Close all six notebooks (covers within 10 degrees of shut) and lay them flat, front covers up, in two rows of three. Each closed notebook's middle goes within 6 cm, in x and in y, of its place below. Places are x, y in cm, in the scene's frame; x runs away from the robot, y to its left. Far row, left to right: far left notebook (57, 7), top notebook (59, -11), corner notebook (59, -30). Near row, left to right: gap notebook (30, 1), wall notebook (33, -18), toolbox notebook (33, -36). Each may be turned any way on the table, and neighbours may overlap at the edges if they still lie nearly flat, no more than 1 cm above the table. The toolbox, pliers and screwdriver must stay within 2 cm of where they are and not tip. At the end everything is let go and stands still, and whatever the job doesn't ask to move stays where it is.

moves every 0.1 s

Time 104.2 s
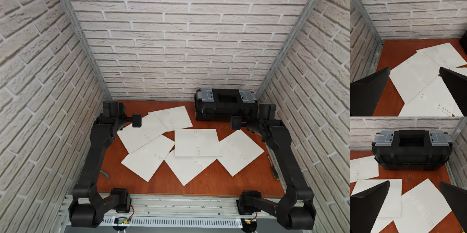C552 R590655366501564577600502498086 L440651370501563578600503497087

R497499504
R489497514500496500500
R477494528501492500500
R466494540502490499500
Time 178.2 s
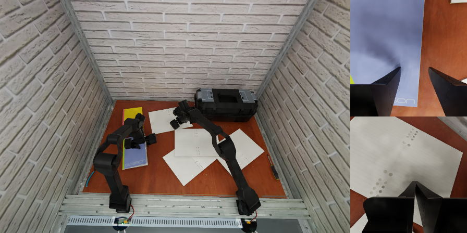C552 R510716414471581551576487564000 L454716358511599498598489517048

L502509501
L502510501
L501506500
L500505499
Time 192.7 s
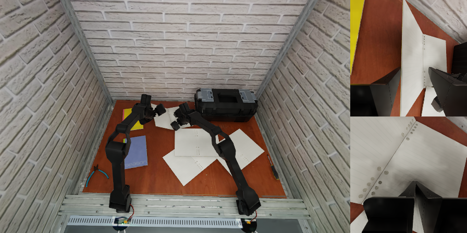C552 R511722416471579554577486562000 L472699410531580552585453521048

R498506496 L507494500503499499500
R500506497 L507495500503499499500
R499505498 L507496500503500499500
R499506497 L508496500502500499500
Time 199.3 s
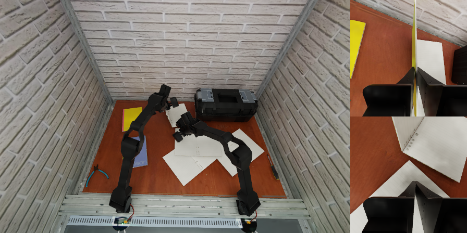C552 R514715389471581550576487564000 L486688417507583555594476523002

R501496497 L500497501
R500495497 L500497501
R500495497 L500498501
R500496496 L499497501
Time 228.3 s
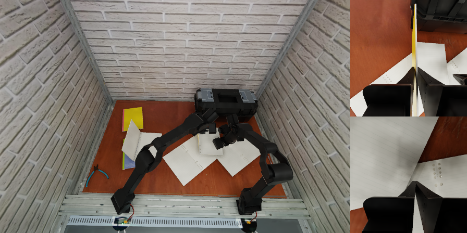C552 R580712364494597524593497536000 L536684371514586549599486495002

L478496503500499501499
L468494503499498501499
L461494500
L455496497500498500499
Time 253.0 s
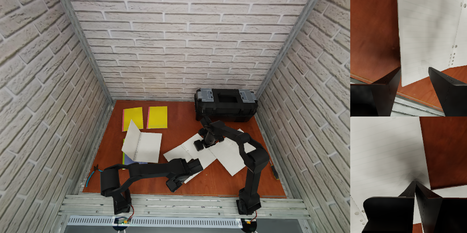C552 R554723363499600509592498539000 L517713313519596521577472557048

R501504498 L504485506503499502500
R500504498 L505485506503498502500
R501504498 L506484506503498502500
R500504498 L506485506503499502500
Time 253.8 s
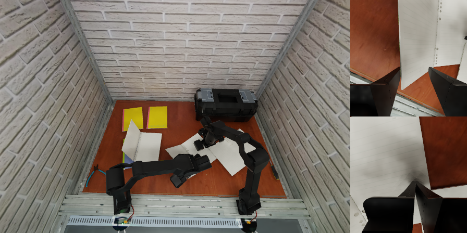C552 R554723363499600510592497538000 L521703317513595528577473557048

R500504498 L507487505502499502500
R500504498 L507489506502499502500
R500504498 L509489507503499502500
R500504498 L509489507503499502500
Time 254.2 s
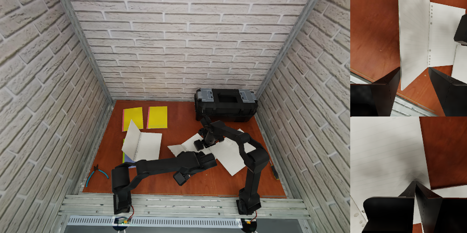C552 R554723363499600510592497538000 L524699320509594532578473557048

R501504497 L507490506502499502500
R501504497 L508490506502499502500
R500504498 L509490506503499502500
R500504497 L509490508503499503500
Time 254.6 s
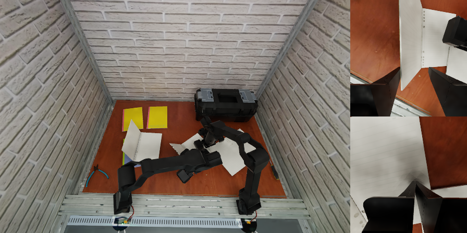C552 R554723363499600510592497538000 L527695322507594535578473557048

R500504498 L509491506502499502500
R500504498 L507494505
R500503498 L505497503501499501500
R500504498 L505498502
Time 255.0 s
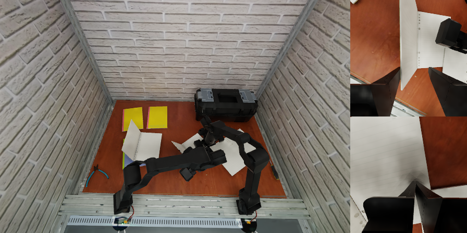C552 R554723363499600510592497538000 L530693324504593537578474558048

R500504498 L504498502501500501500
R500504498 L504498503
R500504498 L504498503501500501500
R501504497 L505498502
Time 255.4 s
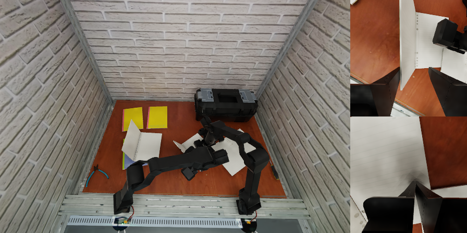C552 R554723363499600510592497538000 L532692325502593538578474558048

R500504498 L504498502
R500504498 L504499503501499500500
R500504498 L504499503
R500504498 L505498502
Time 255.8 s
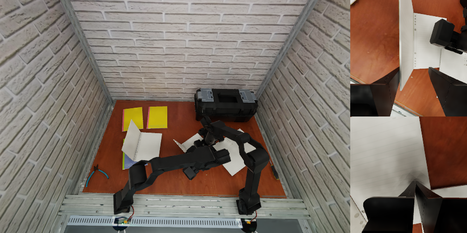C552 R554723363499600510592497538000 L533692326502592539578474558048

R500504498 L504498503501500501500
R500504498 L503498502
R500504498
R501504497
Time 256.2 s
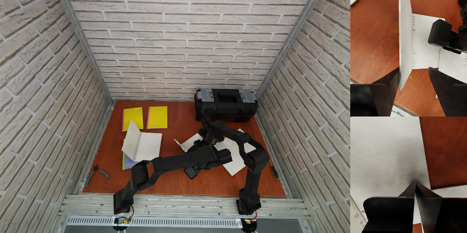C552 R554723363499600510592497538000 L534692326501592540578474557048

R500504498
R500504497
R500504498
R500504498
R500504498
R500504498
R501504497
R501504497
R500504498
R500504497
R500504498
R500504498
R500504498
R500504498 L500500500500500500460
R501504497 L500500500500500500460
R500504498 L500500501500500500468
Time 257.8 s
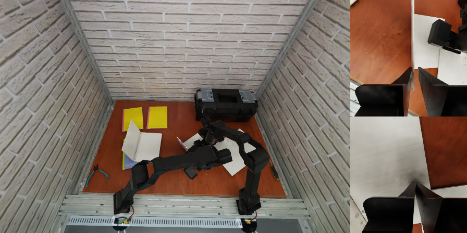C552 R554723363499600510592497538000 L534692326501592540578474557011

R500504498 L500500500500500500490
R500504498
R500504497
R500504498
R500498498
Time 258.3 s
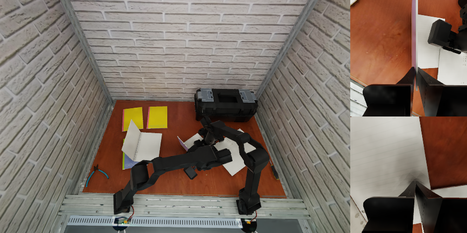C552 R554723363499600509592497538000 L534692326501592540578474557002

R500492497
R500490498
R505490501 L494499498499500502499
R510492503 L488497498497500503499
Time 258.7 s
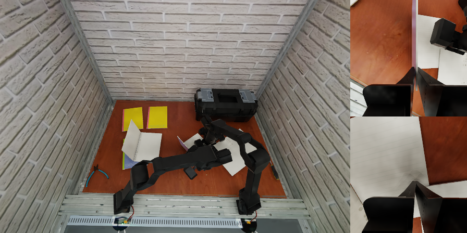C552 R555720362499600508592498539000 L533691326500592539578475557002

R510495502 L489498498497500503499
R509495502 L489498497498499503499
R508495502 L490499497498500503499
R509495503 L489500497497500503499
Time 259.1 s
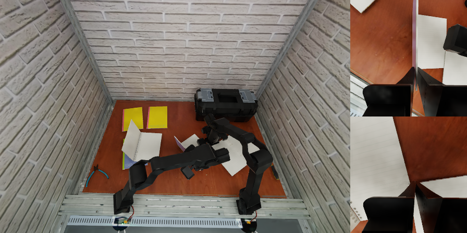C552 R559718363499600507592498539000 L529690325496593536579481559002

R505496502 L493500498
R505497502 L493500498499500502499
R506497501 L493500498499500503499
R506496501 L492499498498500503499
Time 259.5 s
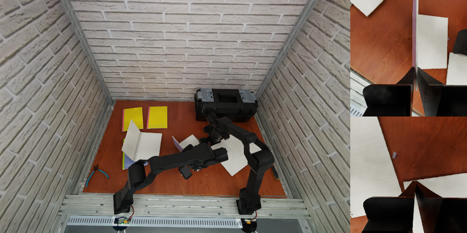C552 R561717364499600508592498539000 L526690324493594534579484559002

R505496501 L493499498
R505497502 L494499499498500501499
R504497501 L495498499
R503497501 L498496499
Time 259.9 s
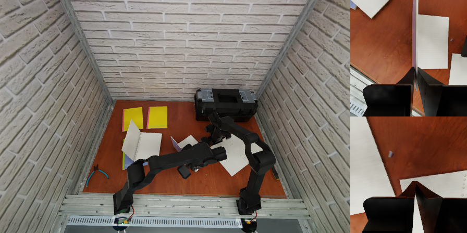C552 R563716364499600508592498539000 L524690324492594532579487559002

R503498501 L500495500
R503498501 L500495500
R503497501 L500495499
R503498501 L500495499
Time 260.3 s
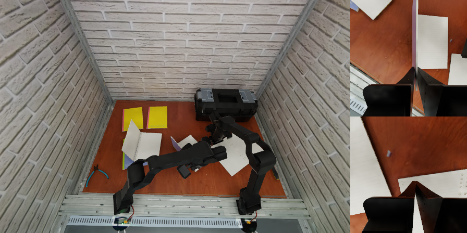C552 R565715364499600507592498539000 L524688324492594532579487559002

R503498501 L500495500
R504498501 L500495500
R503497501 L500495500
R503498501 L500495499
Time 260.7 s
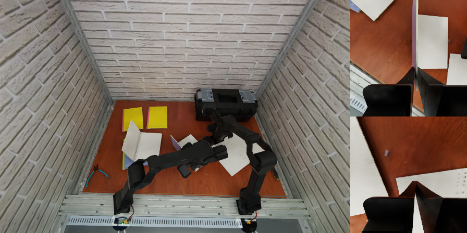C552 R566714364499600507592498539000 L524686324492594532579487559002

R503498501 L500496500
hold
hold
hold
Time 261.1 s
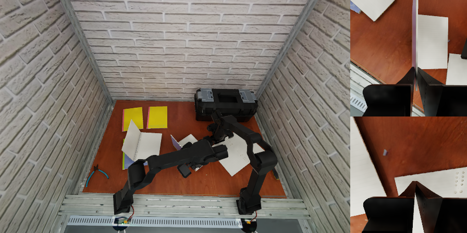C552 R567714364499600507592498539000 L524685324492594532579487559002

hold
L497499503500501500499
L488497509500503500499
L477496517500506500499
L468496522500509501499
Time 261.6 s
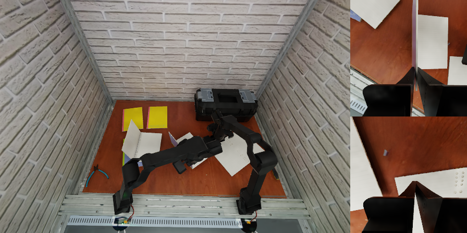C552 R566714365499600508592498539000 L520684327493594532582487556002

L462496523500511501499
L460497521500511501499
L462499517501510501499
L470500512502508501499
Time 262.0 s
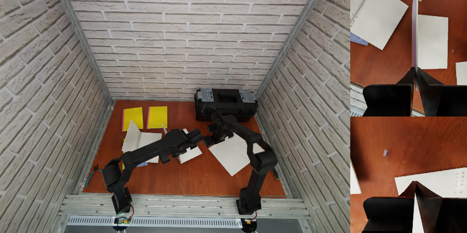C552 R566714365499600508592498539000 L503683337497594533590488542002

L481501507501505500499
L492501503
hold
hold
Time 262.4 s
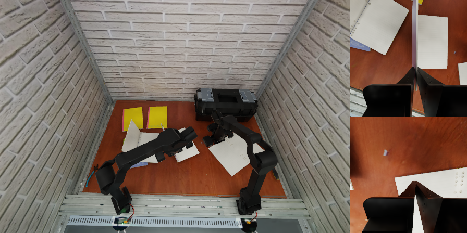C552 R566714365499600508592498539000 L500683338499594534591487539002

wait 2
L501500502
L502499510499502500499
L504497521499505500499
L504498533499507501499
L504498542499509500499
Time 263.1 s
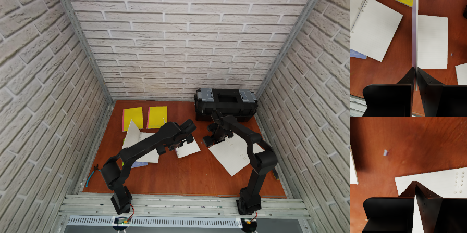C552 R566714365499600508592498539000 L501683347501595532594488533002

L501499550499510500499
L497499556499511500499
L492501560500512500499
L486503561501513500499
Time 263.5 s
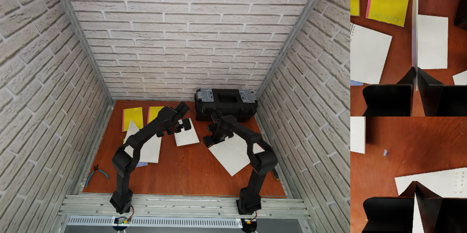C552 R566714365499600508592498539000 L500683370506595530598488518002

L481503560502512500499
L478504557503511500499
L477504550504510500499
L477504541503509500499
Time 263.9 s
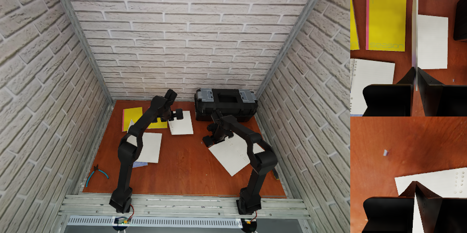C552 R566714365499600508592498539000 L491686392511594532599487504002

L481503530503507500499
L489501518502504500499
L497500507
hold
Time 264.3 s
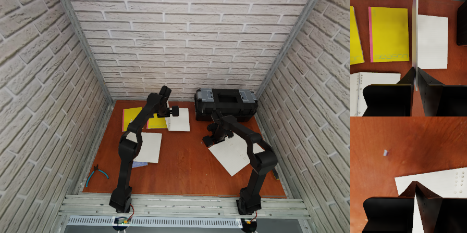C552 R566714365499600508592498539000 L487687398512593534599487498002

hold
hold
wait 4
R503501500500502500500 L500504500
R507500501500504500500 L499508500
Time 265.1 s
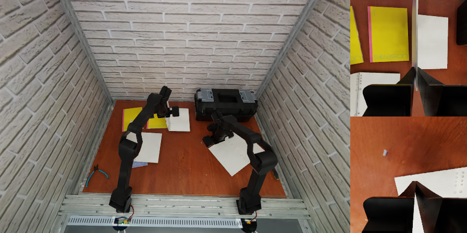C552 R567714365499600508593498538000 L488688398512593533599487498002

R509501500499504500500 L500509500
R507500500 L500506500
R506500500500502500500 L500504500
R506501500500502500500 L500503500
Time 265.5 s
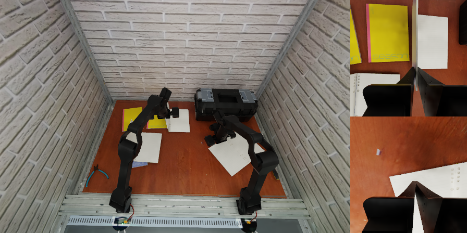C552 R570714365499600507594499534000 L488690398512593534599487498002

R506500500500503500500 L500502500
R505500501 L500503500
R503500500 L500502500
R504500500500501500500 L501501499500500502499
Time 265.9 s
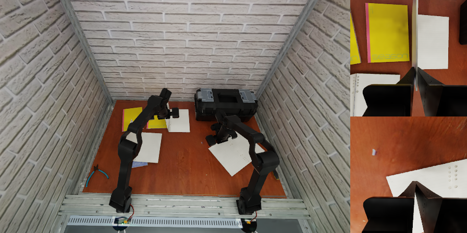C552 R572714365499600507595499531000 L488691398513593534599487498002

R505500500499502500500 L503501499500500503499
R505501500 L505500500500500504499
R505500500500502500500 L504501500500500504499
R505501500500502500500 L504500500500500504499
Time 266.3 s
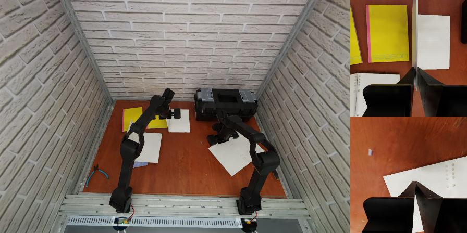C552 R573714365499600507596499529000 L489691398508594534600492498002

R504501500500502500500 L504501500500500504499
R504500500500502499500 L504502500500500504499
R505500500500502499500 L503501500500499504499
R506500500500502500500 L504501500500499504499
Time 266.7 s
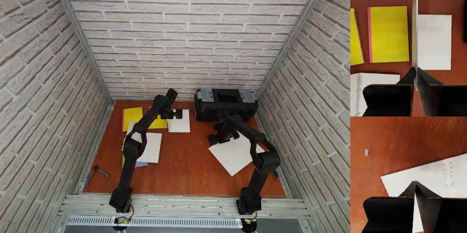C552 R575714365500600507596498527000 L491691398503594534600498498002

R503500500 L503501500
hold
hold
hold
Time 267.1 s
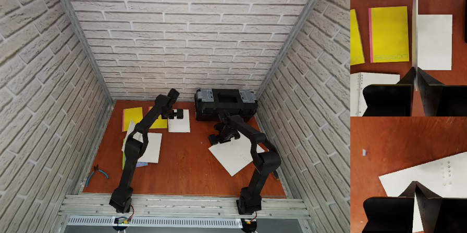C552 R576714365500600507597499526000 L492691398501594534600499498002

hold
R505500500499502500500 L500501500499500500540
R510501501499504500500 L499501499499500500540
R514501501500506500500 L505497500502500500538
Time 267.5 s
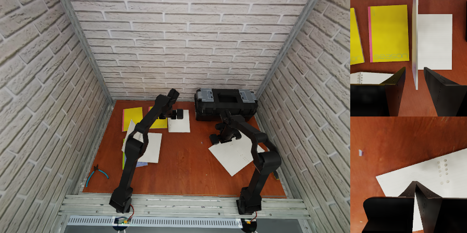C552 R578714365500600506597499523000 L492691398501594534600499498040

R515501501500506500500 L510493501505500500516
R515501500499506500500 L512490502506500500500
R515501501499506500500 L511490502506500500500
R510501501500504500500 L506493501504500500500
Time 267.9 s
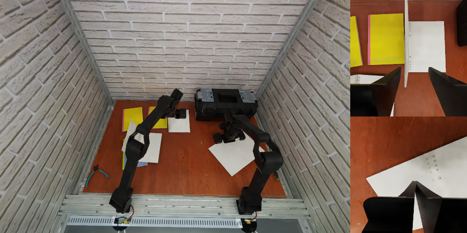C552 R584715365500600506599499515000 L496688399502591541600499498048

R510501500500504500500 L509498500502500499500
R512501500499505500500 L512502500501500499500
R515501501499506500500 L514502501502500499500
R516501501499506500500 L515503500502500499500
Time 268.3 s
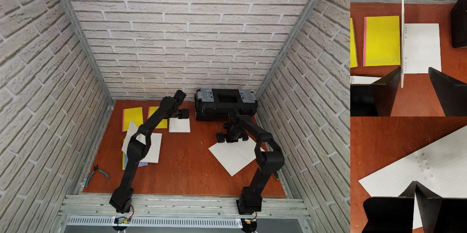C552 R589715366501600505600499509000 L501688399503590543600498498048

R515501501500506500500 L515503500502500499500
R513501501500506500500 L512502500502500499500
R513501501499505500500 L512504501502500498500
R514501500499505500500 L513506500502500499500
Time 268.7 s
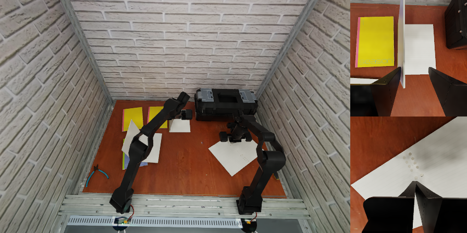C552 R594715366501600505600499501000 L506690399504589546600496497048

R515501501500506499500 L513506500502500499500
R515502500499506499500 L513506499502500499500
R515502501499506500500 L513507499502500499500
R511500501500504500500 L509505500
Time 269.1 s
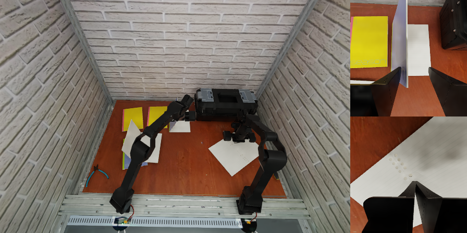C552 R599716366501600504600499494000 L511692398505587548600495497048

R510501500500504500500 L508506500501499499500
R512502500499505500500 L509507500502499499500
R515501501499506500500 L510509500502500499500
R515501501500506500500 L512510500502500499500
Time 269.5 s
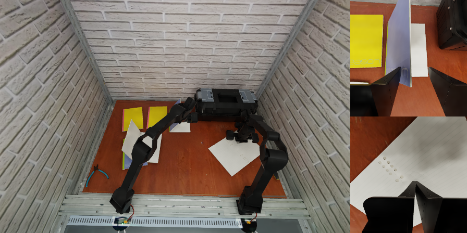C552 R604716366502600503599499486000 L515695398506586551600494498048

R514500501500506500500 L511510500502500498500
R513501500499505500500 L510511500
R511501501500504500500 L509511500502500499500
R510502500499504500500 L510511500503500499500
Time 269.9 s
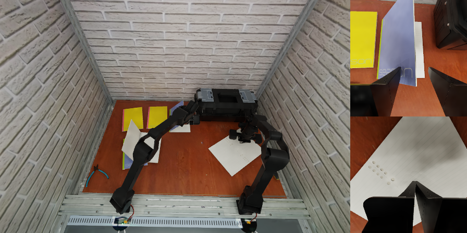C552 R609716367502600503598499480000 L519700398508584553600492497048

R510501501500504500500 L509512500503500499500
R509501501500504500500 L508510500
R505500500 L507511500502499499500
L508512500502499498500
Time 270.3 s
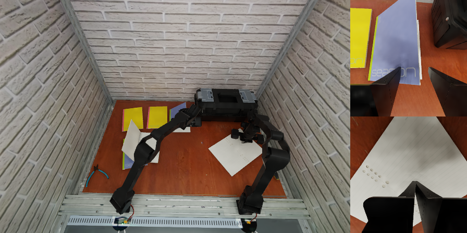C552 R612716367502600503597499476000 L522703398509583555600491497048

L507514500502500499500
L508513500502500499500
L507512500502500499500
L505513500
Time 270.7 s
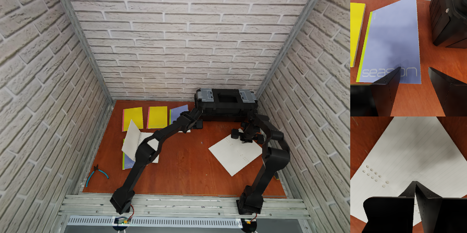C552 R612716367502600503597499476000 L525709398510581558599489497048

L504513500
L504514500
L503514500
L503513500
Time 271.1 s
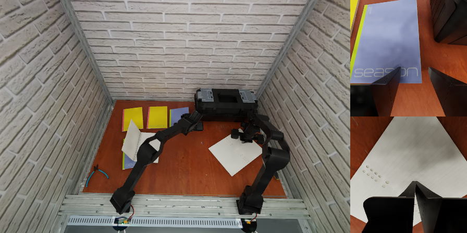C552 R612716367502600503597499476000 L526714398511581558599489497048

L502507500
L501507500
L501508500
L502510500
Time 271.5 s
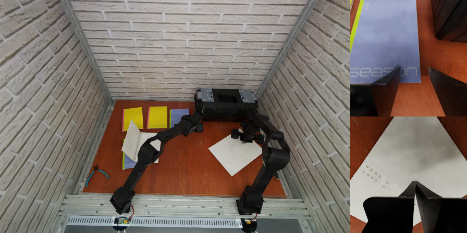C552 R612716367502600503597499476000 L527718397511580558599489497048

L500507500
L500505500
L500506500
L500500500
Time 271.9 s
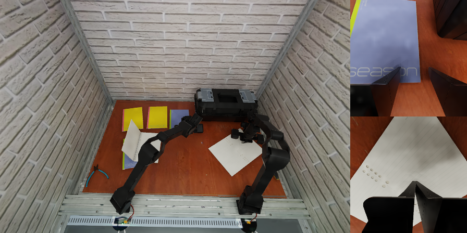C552 R612716367502600503597499476000 L527719397511580559599489497048

L500496500
L500495500
L500494501
L500495501
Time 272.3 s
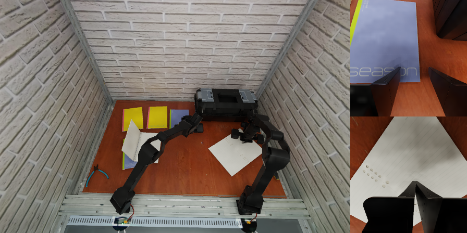C552 R612716367502600503597499476000 L527718397510581558599489498048

L500495501
L500495500
L500494501
L500493501
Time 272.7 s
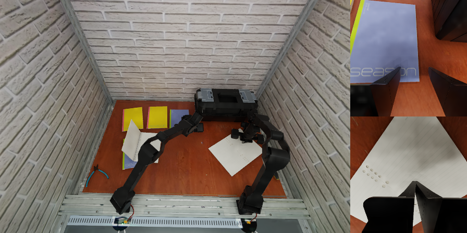C552 R612716367502600503597499476000 L527717397510581558599489498048

L501493500
L500493501
L500495500
L499495501
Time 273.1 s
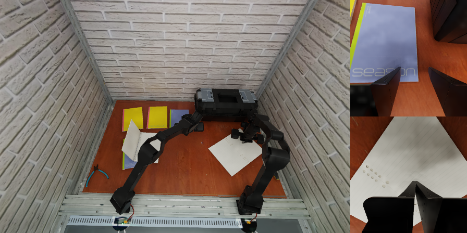C552 R612716367502600503597499476000 L527715397510581558599489498048

L500494500
L500496500
L501497501
L501499501
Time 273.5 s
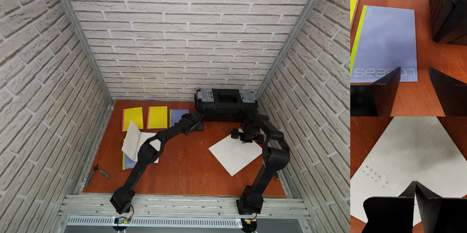C552 R612716367502600503597499476000 L527713398510581558599489498048

hold
hold
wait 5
L494498501
L479493504498500502500
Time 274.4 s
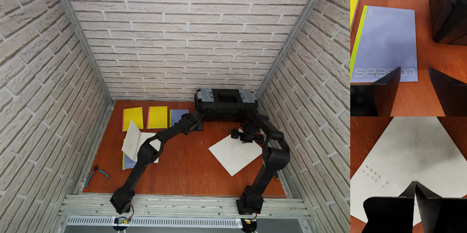C552 R612716367502600502597499476000 L526713398510581558599489498048

L457486506494501505500
L436478506491502507500
L421473501488502508500
L411469493486503507500
